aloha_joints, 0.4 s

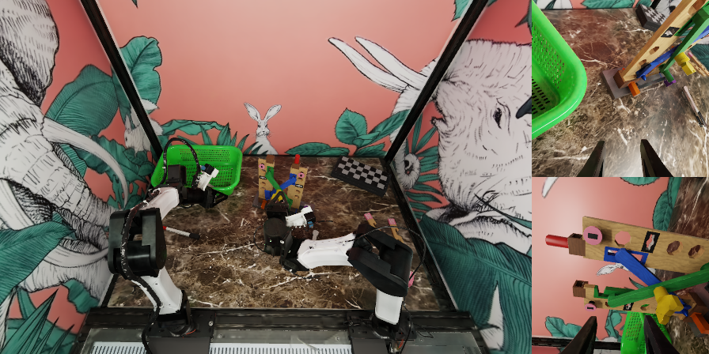R joints 63 108 55 50 70 83, 342 -2 210, 99 -16 -3, -6 -16 -99, 42. L joints 7 100 64 -25 52 23, 398 216 142, 38 -76 -53, -63 -63 45, 32. Camera -122 54 879, 64 0 -77, 1 -100 1
[0.122, 1.745, 1.116, -0.435, 0.912, 0.404, 0.34, 1.092, 1.892, 0.961, 0.877, 1.224, 1.453, 0.45]

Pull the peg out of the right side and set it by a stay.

[0.122, 1.745, 1.116, -0.435, 0.912, 0.404, 0.34, 1.035, 1.678, 0.921, 0.618, 1.079, 1.112, 0.46]
